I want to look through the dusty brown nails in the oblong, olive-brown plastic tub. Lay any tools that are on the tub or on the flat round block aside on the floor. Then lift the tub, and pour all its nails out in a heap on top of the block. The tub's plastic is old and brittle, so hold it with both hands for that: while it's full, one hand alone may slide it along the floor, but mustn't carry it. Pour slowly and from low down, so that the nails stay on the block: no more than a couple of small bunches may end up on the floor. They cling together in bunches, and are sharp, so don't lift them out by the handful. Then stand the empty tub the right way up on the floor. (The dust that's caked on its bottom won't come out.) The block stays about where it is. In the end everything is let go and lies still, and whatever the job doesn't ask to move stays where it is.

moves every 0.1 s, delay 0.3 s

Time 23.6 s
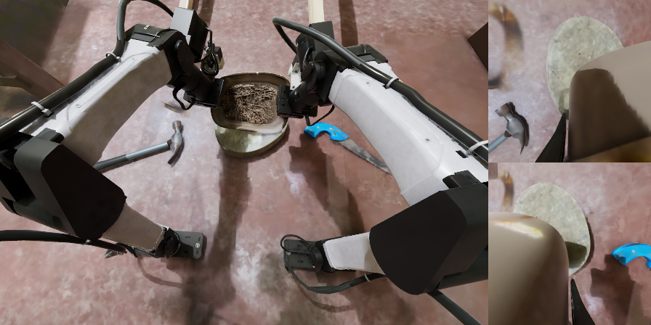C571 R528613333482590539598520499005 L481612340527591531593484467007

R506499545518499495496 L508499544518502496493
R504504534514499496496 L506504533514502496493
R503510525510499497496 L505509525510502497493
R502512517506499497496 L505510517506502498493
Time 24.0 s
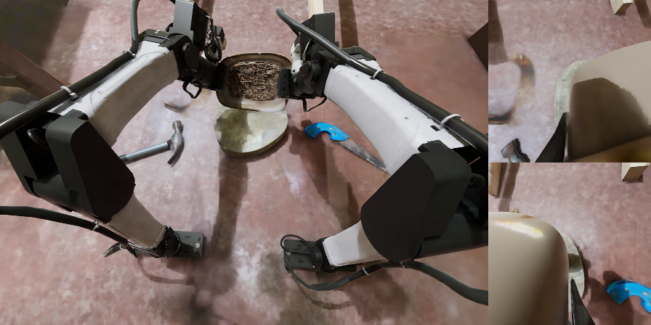C571 R531611350486579560599516503005 L484610358531579553592488463007

R501509514504499498496 L504507514505503498493
R500506510503499498496 L503504510503502499493
R500504509503499498496 L503502509503503499493
R500504507 L503502507502503499493
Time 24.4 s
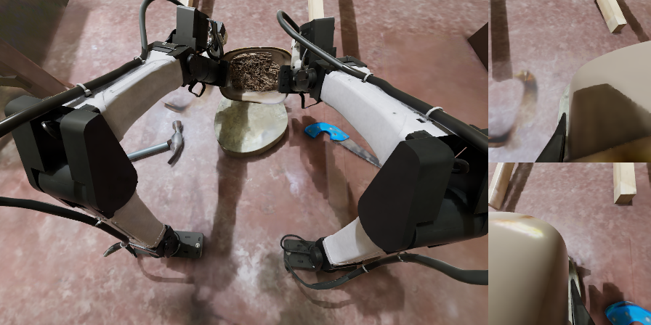C571 R532613356487574566599514504005 L484612363532574559592490463007

R500504507 L503502507502503499493
R500504507 L503502507502503499493
R500503507 L503502507501503499493
R500503505 L503502505
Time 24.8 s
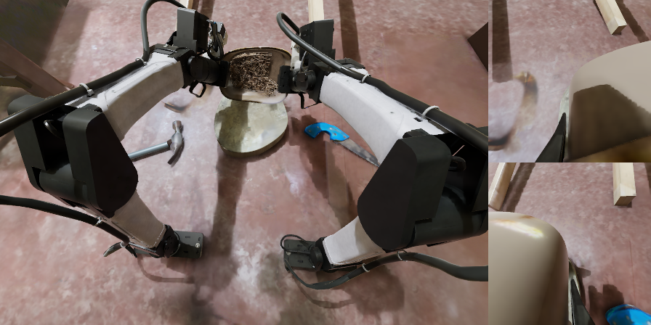C571 R532613356487573567599513505005 L484612364532573560592490462007

R500501503 L503499504
R500497503 L503495503502502499493
R501495503 L503493503502502499493
R501496502 L503493502
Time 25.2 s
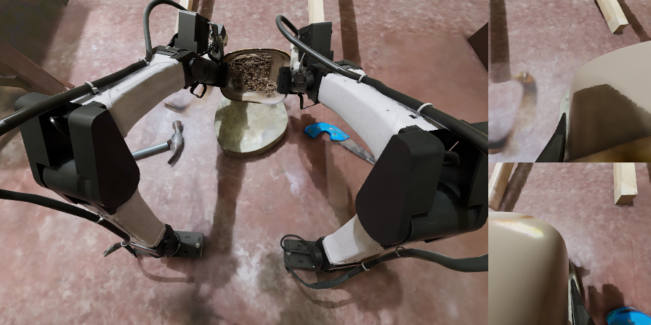C571 R532615357487573567599513504005 L484614364533573560592490462007

R500497502 L502494502
R500497501 L502494501
R500498501 L502496501
R501498500 L502496500
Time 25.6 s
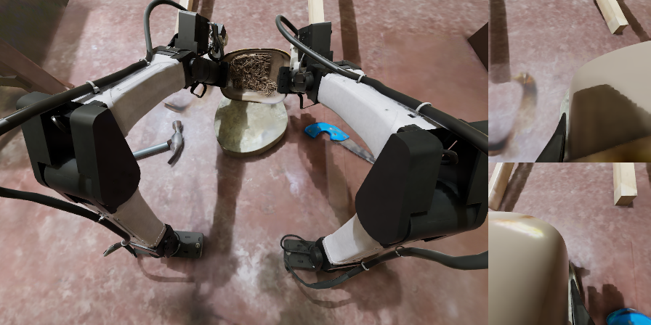C571 R532614358487572568599513505005 L484614365533573560592490462007

R500498500 L502496500
L502496500
R500498500 L502496500
R501498500 L502496500
R501498500 L501496500
R500498500 L502496500
R500498500 L502497500
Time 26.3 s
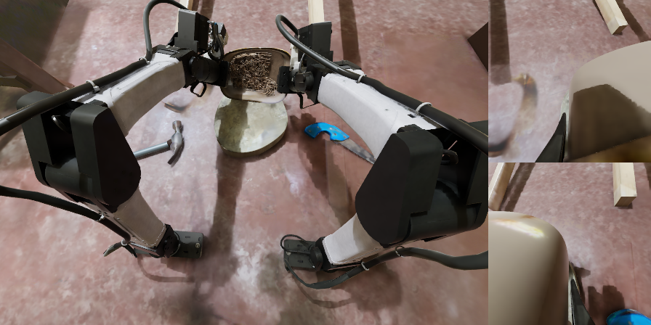C571 R532614358487572568599513505005 L484613365533573560592490461007

R501498501 L502497500
R501498501 L502497500
R501498500 L502497500
L502497500
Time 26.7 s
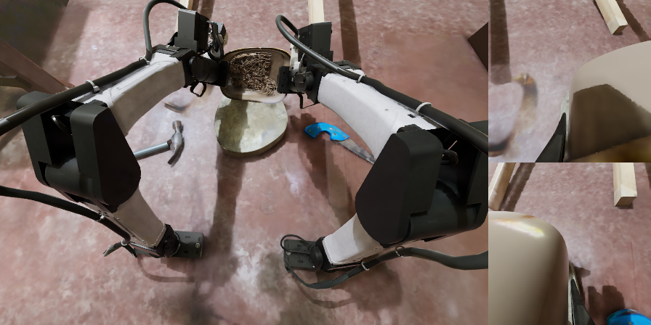C571 R532614358487572568599513505005 L484613365533573560592490461007

L502498500
L502497500
L502498500502501499493
R501500500501500499496 L502498500
R501501500503500499496 L502500499504501499493
R501503500505500499496 L501502499506500499493
R501509496506500499496 L500507495506500499493
R499515491504500500496 L498512489505500500493
R498514491505500500496 L497511488506499500494
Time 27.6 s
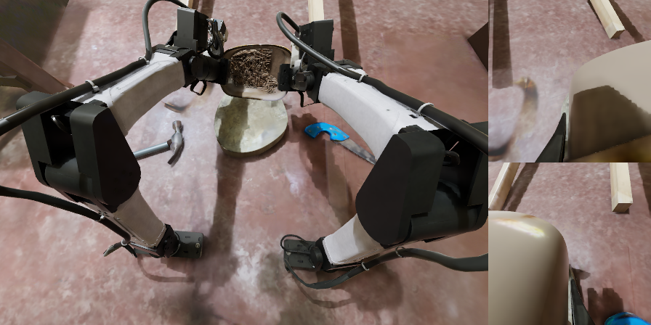C571 R533611360489568573599510505005 L486611368535568565591491460007

R498511492506499500496 L497508489507499500493
R498510492506499500496 L497506489507499500493
R498511491506499500496 L497507488507499500493
R498511491505499500496 L496507488507499500493
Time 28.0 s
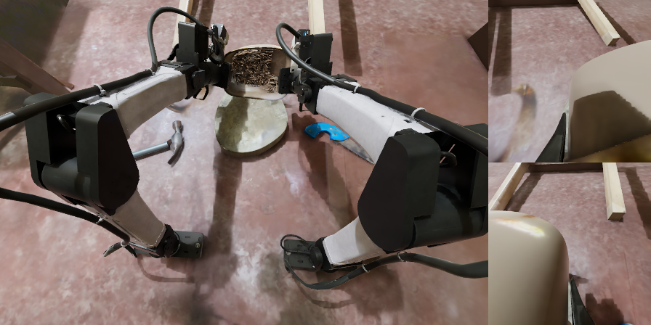C571 R534613360491561579600507506005 L486613369537560571591492459007

R498511491505499500496 L496507488506499500493
R498511492506500500496 L497506489507499501493
R498511492506500501496 L497506489507499501493
R498511492506499500496 L496506488507498500493
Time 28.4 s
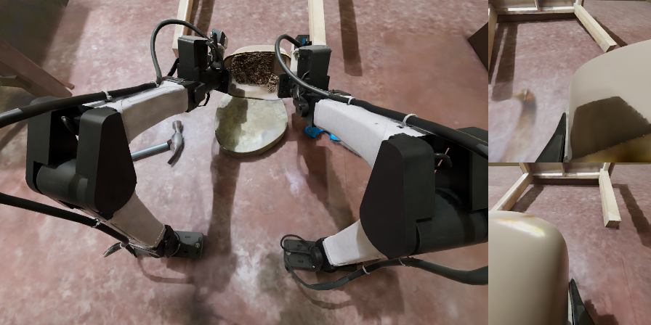C571 R534614360492552585600504507005 L486614368539552576591494458007

R499511492505499500496 L496506488507498500493
R499511491505499500496 L496506488506498500493
R498511491505499500496 L496506487506498500494
R498511490505499501496 L496506487506498500494
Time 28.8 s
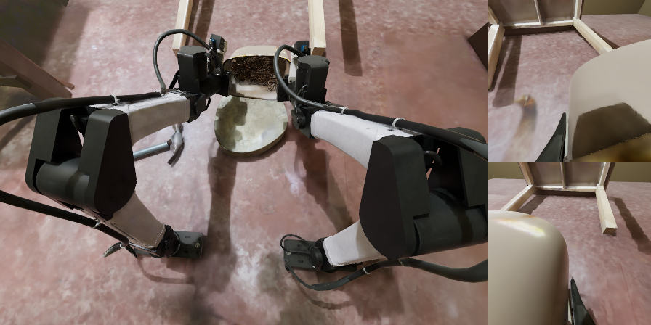C571 R534613360493542590600501507005 L486614369540542582590497457007

R498512490505499500496 L496507486506498500494
R498513490504499500496 L496507486505498500494
R498514490504499500496 L495509486505498500494
R498515490504499500496 L495510486505498500494
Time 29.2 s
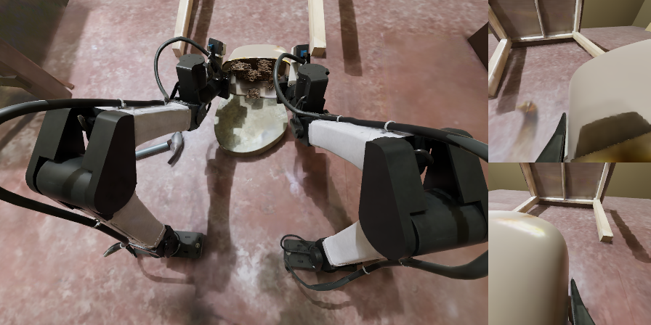C571 R534611360494531595600498508005 L486612368541531586590501457007

R498518490503499500496 L495513486504498500494
R498521491502499501496 L496516486503498500493
R497524491501499501496 L496519487502498500493
R497526491500499500496 L496522487501498500494
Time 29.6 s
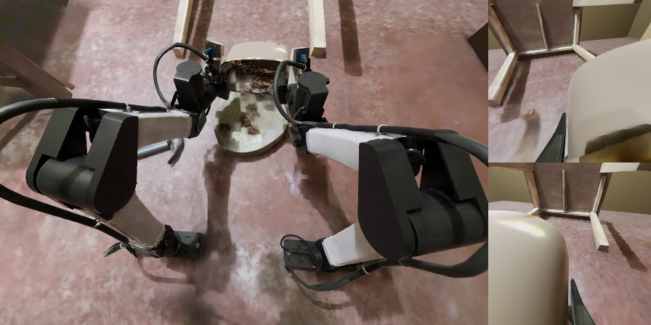C571 R533607359494519598600494507005 L486607367541518589590504458007

R499528491500499500496 L496524487501498500494
R499528491499499500496 L496524487500498500494
R499528492499499500496 L497525487500498500494
R498527492499499500496 L497524487500498499494
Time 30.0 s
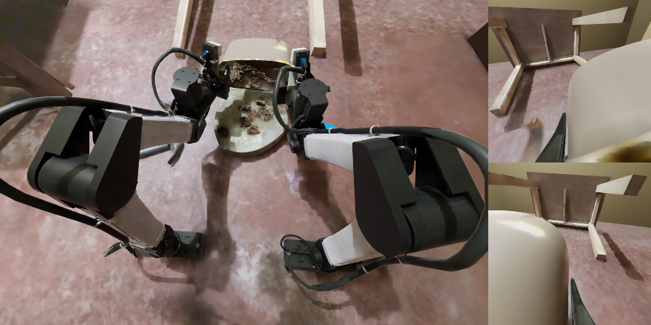C571 R533602358494506600599492506005 L485603366541506591591508459007

R498528492499499500496 L497524487500498499494
R499529492498499500496 L497526488499498500494
R500529493498499500496 L498526488498498500494
R499530493496499500496 L498526489497498500494
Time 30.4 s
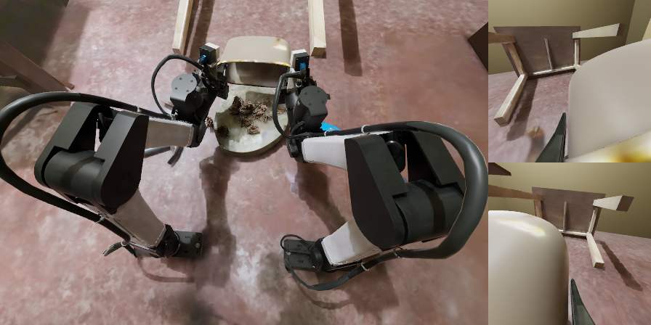C571 R532599356494495600599489506005 L485600365541495591591510460007

R499531494495499500496 L498527489496498500494
R499532495494499500496 L498529490495499500494
R499533496493499501496 L498530491494499500494
R499534496492499501496 L498531491493499501494
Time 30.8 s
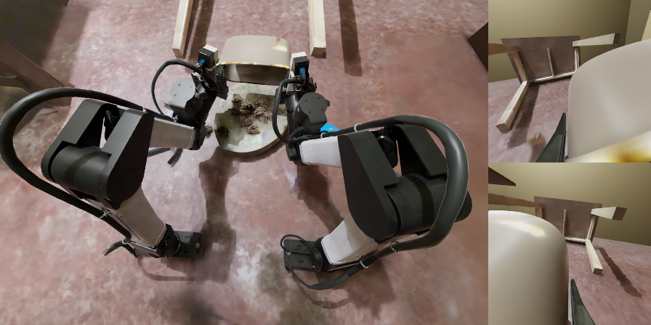C571 R532597355494488599599487505005 L485598364541487591591512461007

R500534497492499501496 L498530491492498501494
R500534497491499501496 L499530491492498501494
R500534497491499501496 L498530492492499501494
R500531497492499501496 L499527493493499501494
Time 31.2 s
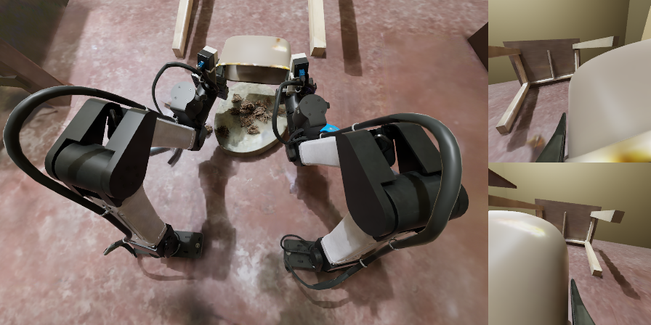C571 R532597355494486599599487504005 L485597364541486590591513461007

R501524498494499501496 L501520495495499501494
R502514499496500501496 L502510497
R502506500 L502501498
R502502500 L502499499
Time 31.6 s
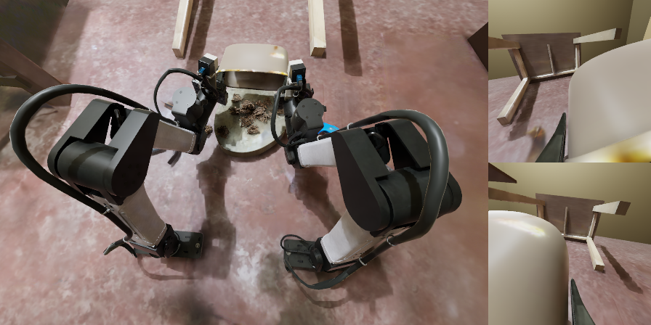C571 R531604354492492599599488507005 L484605362539492592592511462007

R503502500 L502499499
R502502500 L502498500
R502502500 L501498500
L501498500
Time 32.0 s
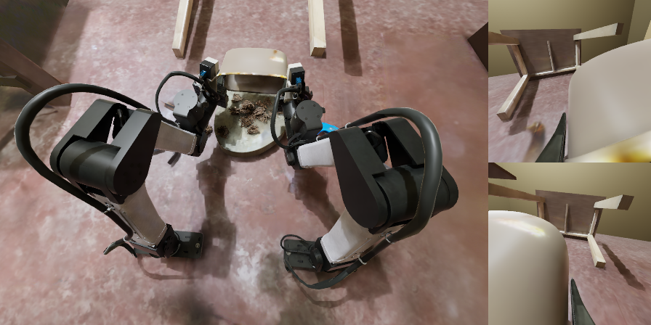C571 R531604354492493599599488507005 L484605362539493592592511462007

L501498500
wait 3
R501497502497500501496 L501494502497501500494
R501493504494500501496 L501490503494501501494
R501475508487500503496 L500472507488501502494
R500448512486500503496 L500444512487501502494
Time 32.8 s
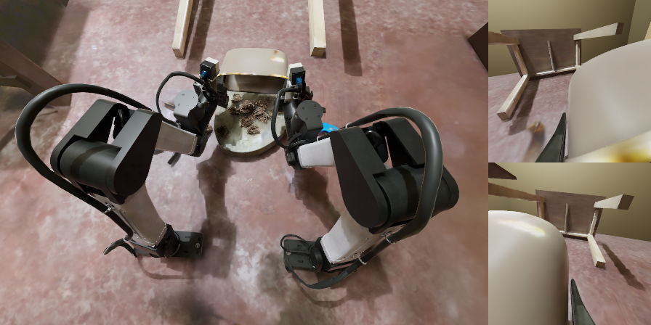C571 R531606354492495600599489507005 L484607362539495592592510462007

R499430508485501504496 L498425509485500503494
R496428503483501506496 L496421503483500504494
R492441486480501507496 L491433486481500505494
R490452475480500507496 L489445475480500505494
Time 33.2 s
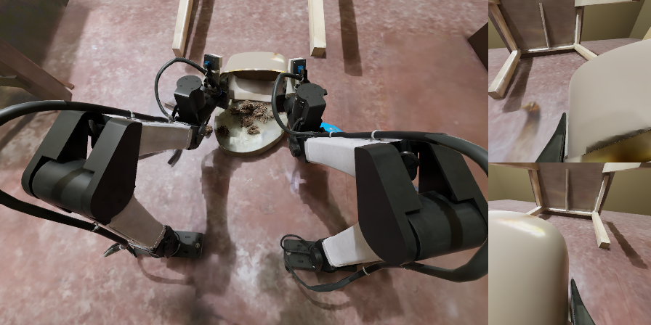C571 R533608355492529595599496509005 L485609362539528588591501459007

R488463466478501507496 L488456467479500505494
R487468464477501507496 L487461466478500505494
R487471463477501508496 L486464465478500506494
R486474462477502508496 L485467464478500506494
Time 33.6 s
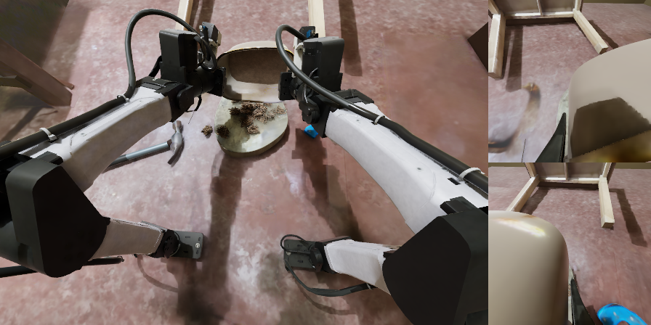C571 R531601344490564577600506508005 L483602352536563569591491460007

R485484455477502508496 L484477458478500506494
R483496450476502507496 L483490453477500506494
R483509443479502506496 L482504447480500505494
R483512442484503505496 L482508446485500504494
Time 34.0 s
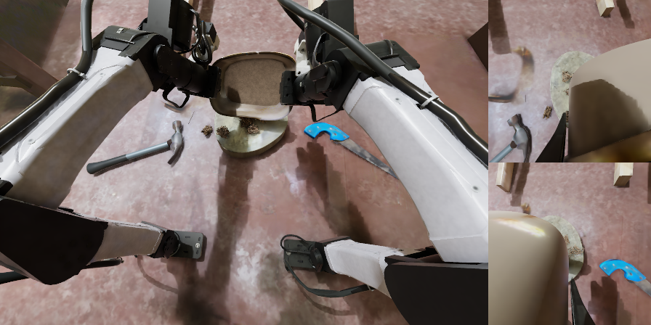C571 R528597327485586549599515503005 L480597334532586541592483464007

R483515436486502505496 L481512439487500504494
R481517428485502505496 L481514432486500504494
R482519428485502505496 L481516432486500504494
R482521428484502505496 L481519432486500504494
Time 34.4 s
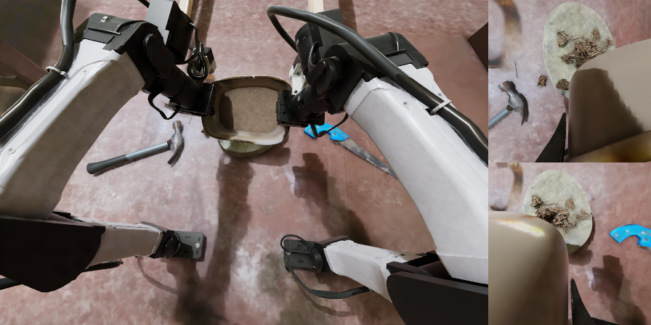C571 R524603307481595526598520498005 L476602315527594518593479469007

R482523428483502505496 L482521432485500504494
R482524427483502505496 L482523432484500505494
R485536438480503505496 L485535443481500505494
R487546449477503505496 L487546454479500505494
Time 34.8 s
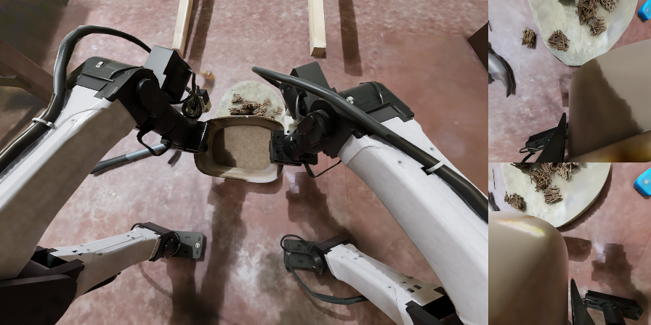C571 R519610284478597509597523494005 L472610292524597501593477473007

R490553468477502505496 L490552474479500505494
R493552484479502504496 L492552489480501505494
R495543493483502504496 L493544498484501504494
R495535495486502504496 L493536499487501504494
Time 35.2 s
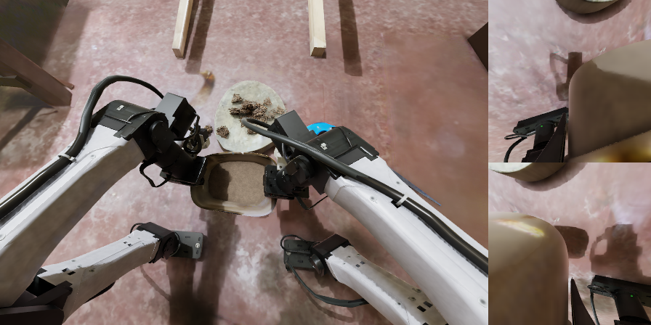C571 R516625267474596487596525488005 L469624275520596479595476478007

R495522495490502503496 L493523499491501503494
R494514496492502503496 L493515499493501503494
R493506496495502502496 L493507500497501502494
R493502496497502502496 L492503501
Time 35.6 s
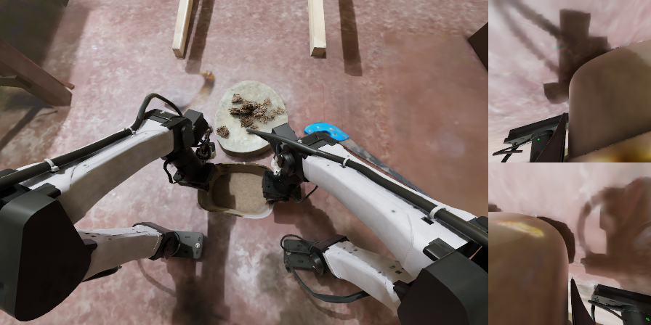C571 R517639267471592473595525483005 L469637275517592465595475482007

R493500496498502502496 L492501501
R493499496498502502496 L492501500
R493499496498502502496 L492501500
R493499496498502502496 L492501500
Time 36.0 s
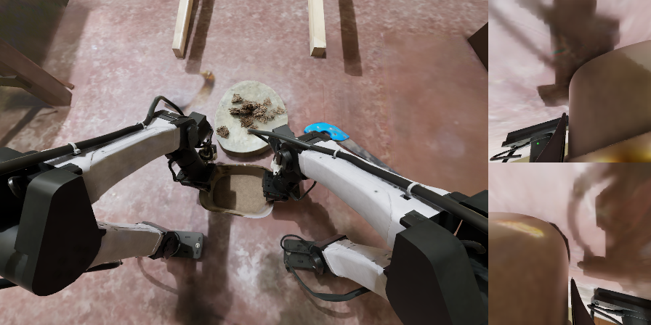C571 R517640267471591471595525483005 L469639275517591463595475483007

R494499496498502502496 L493501500
R495499496498502502496 L494500500
R496499497 L496500499
R497499497 L497500499
R498499498 L497500499
R499499499 L498500500
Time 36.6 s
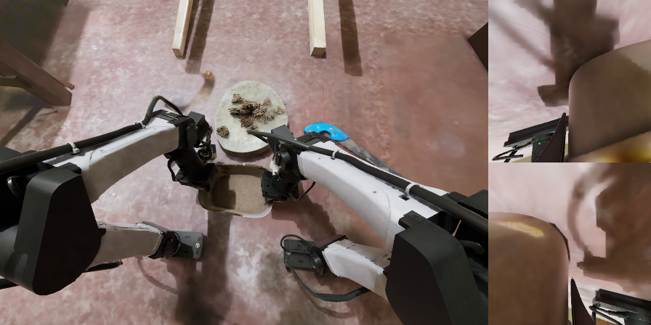C571 R516641267470591471595525482005 L468639275516591463595475482007

hold
hold
hold
R499499500499500500536 L499500501500500501534
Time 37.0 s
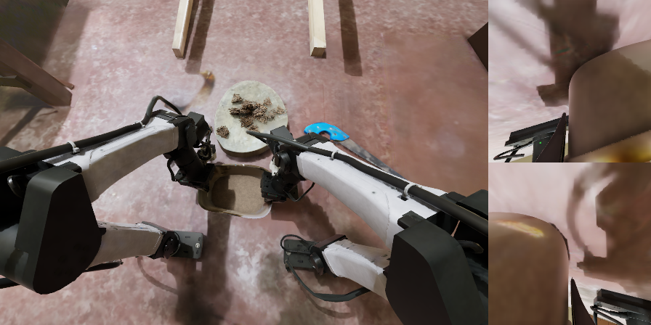C571 R515641267470591471595526482005 L468639275516591462595475482007

R499499500499500500536 L499500501500500501534
R499499500500500500522 L500500500500500500522
L503499500
L504499499
R499499501 L504499499
R499499501 L504499499
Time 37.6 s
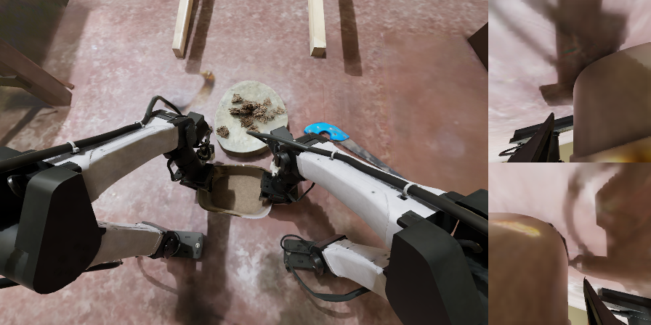C571 R515641266470591470595525480040 L466639276513592463596479480039

R499499501 L504499499
R501491501504500500500 L502491500502498497500
R503482501508501500500 L500484501506497497500
R509461502518503498500 L494463504517495496500
R514445504526506495500 L489446507526494495500
R527438508532508489500 L480439512534493498500
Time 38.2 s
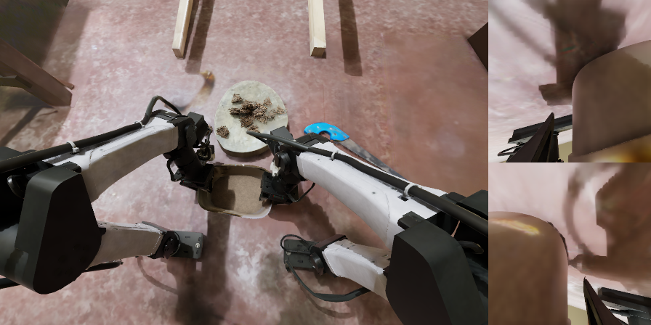C571 R516639266470591471595525480040 L466638275514592463596478481039

R537437515535509484500 L472440518537493502500
R546446522534509479500 L465448524536495508500
R551454524532508475500 L461454526534496512500
R549465523527507476500 L463464522528498513500
